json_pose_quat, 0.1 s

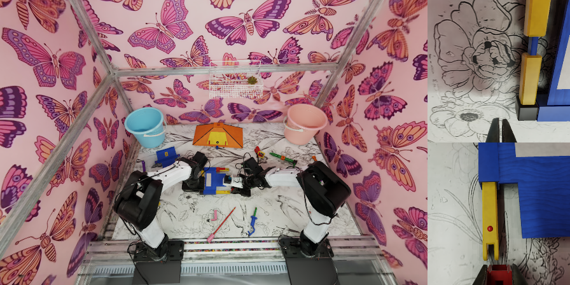R 257 -24 20, 5 60 -80, 100 -6 3, 20. L 255 165 41, 7 -1 -100, -4 -100 1, 2. Camera -118 65 872, 63 0 -78, -2 -100 -2
{"right": {"position": [0.257, -0.024, 0.020], "rotation": [0.209, -0.686, -0.655, -0.238], "gripper": 0.020}, "left": {"position": [0.255, 0.165, 0.041], "rotation": [0.004, 0.999, -0.018, 0.033], "gripper": 0.002}}

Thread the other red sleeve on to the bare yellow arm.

{"right": {"position": [0.247, -0.026, 0.018], "rotation": [0.223, -0.682, -0.657, -0.232], "gripper": 0.014}, "left": {"position": [0.256, 0.165, 0.041], "gripper": 0.003}}
